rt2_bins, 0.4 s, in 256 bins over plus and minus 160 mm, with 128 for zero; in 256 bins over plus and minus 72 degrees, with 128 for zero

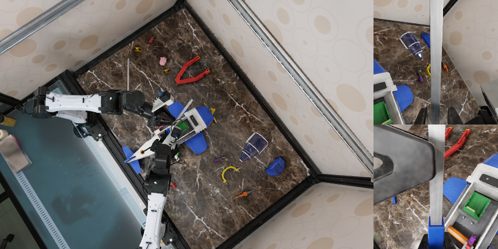R 270 -5 246, 49 62 -61, 51 -78 -37, 13. L 317 19 303, 52 -77 -37, -50 -62 61, 20. Camera 262 -157 1346, 9 12 -99, 81 -59 0

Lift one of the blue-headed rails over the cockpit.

0 128 128 128 128 128 128 231 112 149 139 128 128 127 202
